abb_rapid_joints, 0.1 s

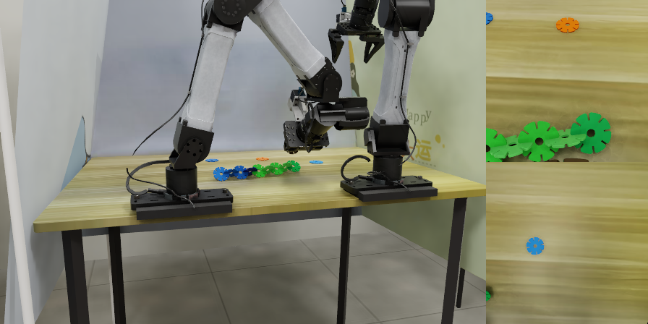R joints -12 77 97 -85 -5 -11, 274 -272 302, 43 0 -90, 0 -100 0, 95. L joints -87 105 59 -42 -60 -88, 161 -68 82, 86 3 -51, 3 -100 -2, 38. Camera -812 306 262, 95 -24 -21, -24 -97 0
T_ROB_R: MoveAbsJ [-11.9,77.5,97.2,-84.7,-5.1,-10.9], vmax, fine, tool0;
T_ROB_R: g_MoveTo 94.5;
T_ROB_L: MoveAbsJ [-87.3,105.3,58.6,-42.3,-59.5,-88.3], vmax, fine, tool0;
T_ROB_L: g_MoveTo 38.1;

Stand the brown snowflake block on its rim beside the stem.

T_ROB_R: g_MoveTo 94.6;
T_ROB_L: MoveAbsJ [-88.6,106.6,55.0,-44.9,-64.2,-97.0], vmax, fine, tool0;
T_ROB_L: g_MoveTo 32.7;
